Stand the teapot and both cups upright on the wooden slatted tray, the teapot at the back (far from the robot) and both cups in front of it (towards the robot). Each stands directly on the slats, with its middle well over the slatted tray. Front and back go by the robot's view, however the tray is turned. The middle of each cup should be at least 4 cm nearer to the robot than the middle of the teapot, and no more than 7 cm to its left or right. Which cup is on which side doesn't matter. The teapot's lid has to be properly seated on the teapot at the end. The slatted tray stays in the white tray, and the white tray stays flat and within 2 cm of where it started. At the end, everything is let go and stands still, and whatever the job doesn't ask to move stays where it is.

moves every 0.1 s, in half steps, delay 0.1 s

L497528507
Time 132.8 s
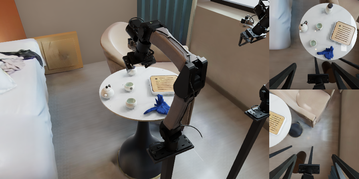C535 R661618531482589542591499542092 L499619460483589542592498540092

L492558515498498500500
L493564517
L490560524503496504500
L486554528507494507500
L484564529507494507500
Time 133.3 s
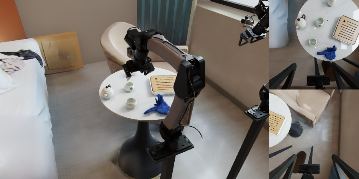C535 R661618531482589542591499542092 L499634462486592537591497540092

L486542524509494507500
L484542527509494509500
L483546531509494509500
L484564531507494507500
L486546526507494505500
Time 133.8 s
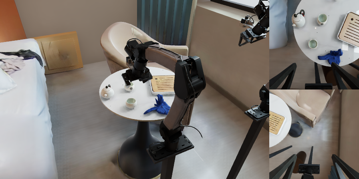C535 R661618531482589542591499542092 L497648465485592536591498542092

L482550529507494505500
L481560533505494505500
L483578533503494504500
L488560526
L486546526505494503500
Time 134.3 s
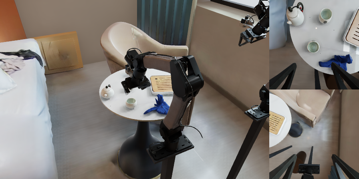C535 R661618531482589542591499542092 L496661468484592536590499544092

L484536527505494505500
L488542524503496504500
L491544518
L492534513
L494526513
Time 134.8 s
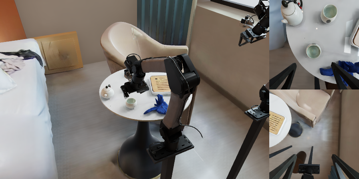C535 R661618531482589542591499542092 L494668471482591537589499545092

L496522511500496502500
L495524509
L497526507
L497528507
L499526506
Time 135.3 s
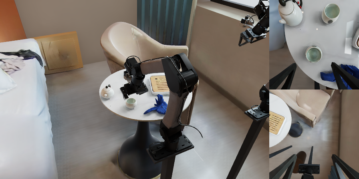C535 R661618531482589542591499542092 L493671473481591537589500546092

L499520504
L501514504
L500510502
L502510500
L502512500
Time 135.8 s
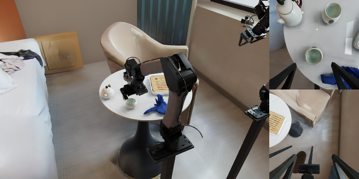C535 R661618531482589542591499542092 L493672474481591538589500546092

L502512500
L502510500
L502506498
hold
hold
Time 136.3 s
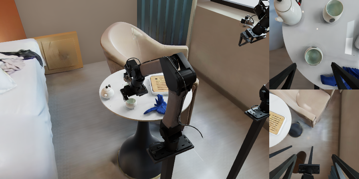C535 R661618531482589542591499542092 L493674473481591536588500547092

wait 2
L497522505
L495540507
L495540507498498500500
L493536509
L490524516
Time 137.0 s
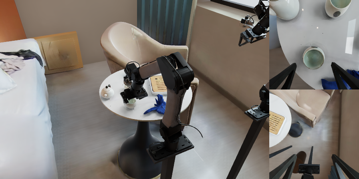C535 R661618531482589542591499542092 L493680473481592534588500547092

L490524516
L492524511
L495518509
L495514509
L495514507
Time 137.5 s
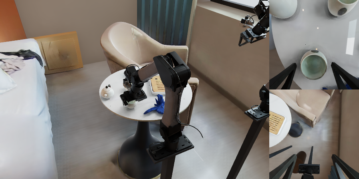C535 R661618531482589542591499542092 L492685475480592535588500548092

L495516507
L497518505
L497516505
L497510505
L498504502
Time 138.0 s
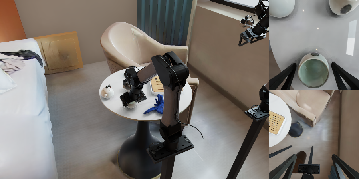C535 R661618531482589542591499542092 L491688476480591535588500548092

hold
hold
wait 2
L500502500500500498495
L500502500500500498495
L500502500500500498490
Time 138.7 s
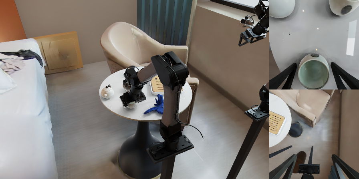C535 R661618531482589542591499542092 L491688476480591536588500548088

L500500500500500500490
L500498500502500500490
L500498500502500500490
L500500500500500500490
L498498500500500500490
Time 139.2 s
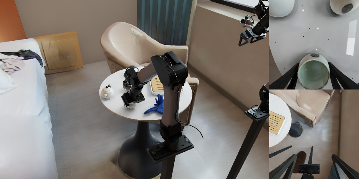C535 R661618531482589542591499542092 L491688476480591535588500548069

L498498500500500500490
L498498500500500500490
L500498500500500500495
L500498500500500500495
L505464505500500500495
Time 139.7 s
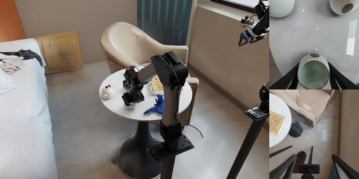C535 R661618531482589542591499542092 L491688476480591535588500548066

L511428508500500500505
L541404530
L567384554
L582402560
L578434547
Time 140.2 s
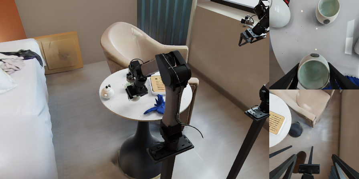C535 R661618531482589542591499542092 L501676485482591538590500544066

L568458532498490500500
L542468520498490500500
L541472528498490502500
L546478535498490502500
L560482547499492504500
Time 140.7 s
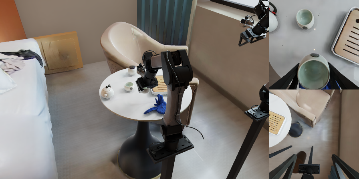C535 R661618531482589542591499542092 L513672491482591537589499545066

L548484537498494502500
L544484536498492502500
L544482538499490504500
L556484546499492504500
L548486537501494504500
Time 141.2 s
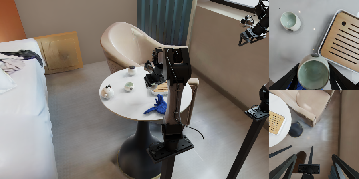C535 R661618531482589542591499542092 L526671500483592536589499545066

L546488535499494504500
L546488535499492504500
L556488548499492504500
L548488535499494504500
L546492533499494504500
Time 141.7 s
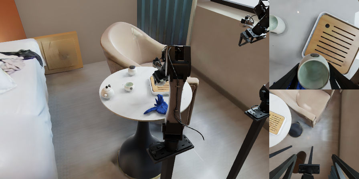C535 R661618531482589542591499542092 L539671509483591537590499544066

L546494533499492506500
L555496544499494506500
L548496533499496506500
L547500531497494505500
L543504530497492507500
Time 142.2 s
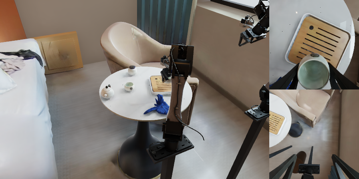C535 R661618531482589542591499542092 L551672517483591537589499545066

L546506537499494506500
L536506523497496507500
L526510514497496507500
L514512512497494507500
L512514514499494506500
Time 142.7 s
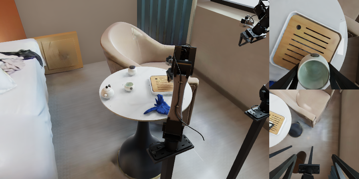C535 R661618531482589542591499542092 L559676523483592536589499546066

L514514512499496506500
L514508510499498506500
L507504509501498506500
L503504510501498506500
L499506508501498506500
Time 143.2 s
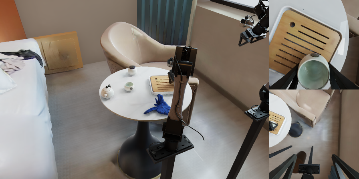C535 R661618531482589542591499542092 L562679524482592535588499547066

L499512508501498506500
L502512510503498506500
L502506510503498506500
L502502510503498506500
L499502506503498506500
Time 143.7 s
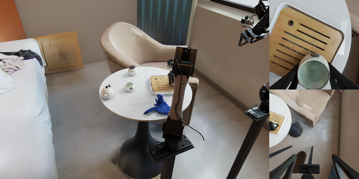C535 R661618531482589542591499542092 L562682524482592534588500547066

L499500508503498506500
L499498508503498506500
L499498506503500506500
L499498506
L501494506
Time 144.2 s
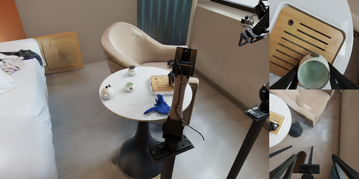C535 R661618531482589542591499542092 L562682524480592534588501547066

L499496506
L501496506
L501496504
L501496504
hold
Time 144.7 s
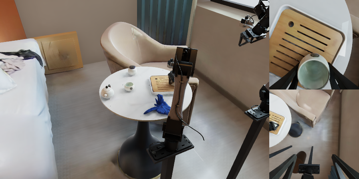C535 R661618531482589542591499542092 L561682525479591535588502548066

hold
hold
hold
hold
L500500498500500500515
L500500498500500500515
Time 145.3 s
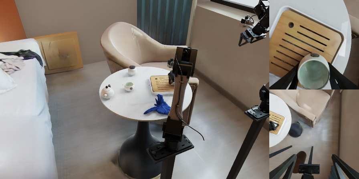C535 R661618531482589542591499542092 L562681525479591535588501548069

L500500498500500500510
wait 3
L504468489
L507434479
L509392468
L510356458
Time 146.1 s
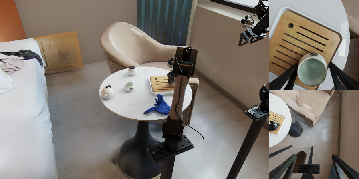C535 R661618531482589542591499542092 L563679525480591535588502547081

L492330449500502500512
L484366452500502500512
L469374444496504503506
L445414444492508503500
L423432447490512503500
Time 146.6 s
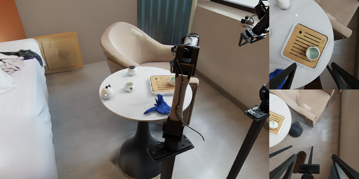C535 R661618531482589542591499542092 L563656521481590538590500544092

L410438451494514501500
L404464456494518499500
L413492461491522497500
L421510472493524497500
L453506485497522494500
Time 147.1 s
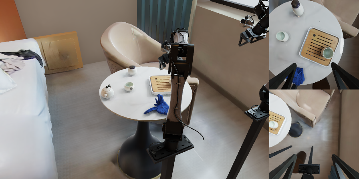C535 R661618531482589542591499542092 L542651515480591536592505540092

L456504493503522493500
L453500497507522493500
L439506495507524493500
L451498497507518493500
L451500499509518493500
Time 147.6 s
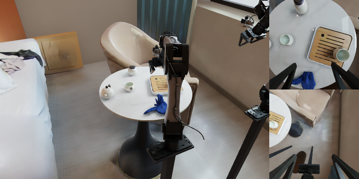C535 R661618531482589542591499542092 L528657514482592535594506533092

L454504501509520493500
L443514499507524493500
L457504498507518493500
L454506501509518495500
L456516503507522493500
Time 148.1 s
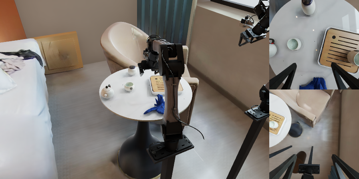C535 R661618531482589542591499542092 L516660514485592536596505528092

L446528502507524493500
L458520502505518493500
L456532503503518493500
L456544505501522492500
L452554505500522490500
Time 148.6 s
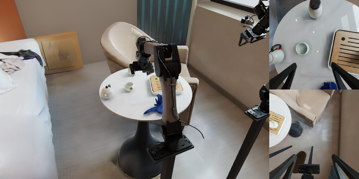C535 R661618531482589542591499542092 L504663515487591540598505519092

L464544504500518490500
L470534505503518491500
L479526509505518493500
L481524511505518491500
L479524509505514491500
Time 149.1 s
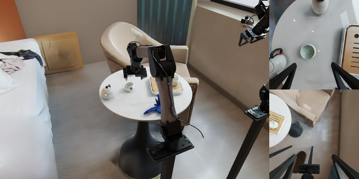C535 R661618531482589542591499542092 L495669514490591539599505514092

L483516509505512491500
L488506514507512493500
L493500517509512493500
L491500518509510493500
L490504514507510493500
